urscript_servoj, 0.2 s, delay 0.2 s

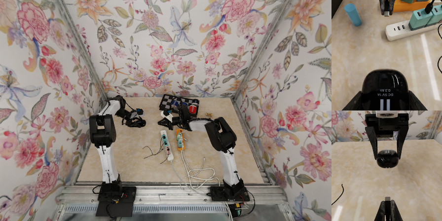R joints 30 128 79 21 -54 -22, 401 81 117, 6 96 -27, 100 -6 -3, 8. L joints 4 127 103 -73 43 100, 410 218 106, -3 -69 -72, -100 5 0, 57. Camera -137 34 890, 64 1 -77, 0 -100 -1
servoj([0.5180, 2.2271, 1.3847, 0.3630, -0.9424, -0.3898]) # right
rq_move(233) # right
servoj([0.0751, 2.2083, 1.8022, -1.2770, 0.7574, 1.7376]) # left
rq_move(100) # left

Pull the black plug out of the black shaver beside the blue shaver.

servoj([0.5184, 2.2213, 1.3849, 0.3594, -0.9515, -0.3927]) # right
rq_move(255) # right
servoj([0.0746, 2.2106, 1.7949, -1.2813, 0.7543, 1.7413]) # left
rq_move(128) # left
